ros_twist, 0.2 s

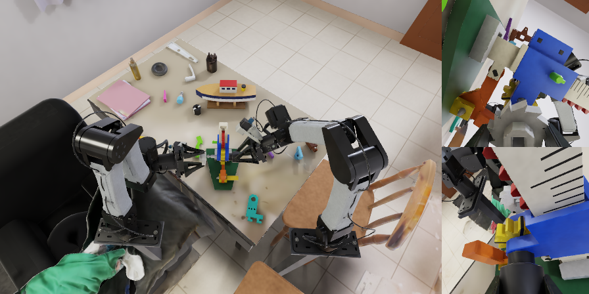R 251 -30 91, -24 88 -41, 89 3 -46, 36. L 239 95 86, 24 -96 -11, 48 2 88, 49. Camera -189 0 857, 53 3 -85, 5 -100 -1

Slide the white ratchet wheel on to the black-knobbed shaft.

right_twist: {linear: {x: 0.000, y: 0.000, z: 0.000}, angular: {x: 0.00, y: 0.00, z: 0.00}}
right_gripper: {position: 0.000}
left_twist: {linear: {x: 0.001, y: -0.001, z: -0.002}, angular: {x: 0.00, y: 0.00, z: 0.00}}
left_gripper: {position: 0.007}
